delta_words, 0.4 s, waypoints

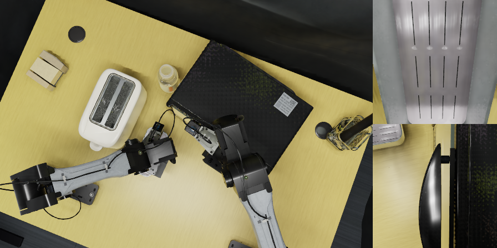R 75 956 34, -22 94 26, 57 -10 81, 35. L -127 1149 -6, -1 100 -1, 91 0 -41, 91. Camera 1216, 0 100 9, 100 0 0

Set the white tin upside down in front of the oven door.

R right 0 tipaway 0 open 1 L left 9 down 22 near 4 tipleft 1 open 1
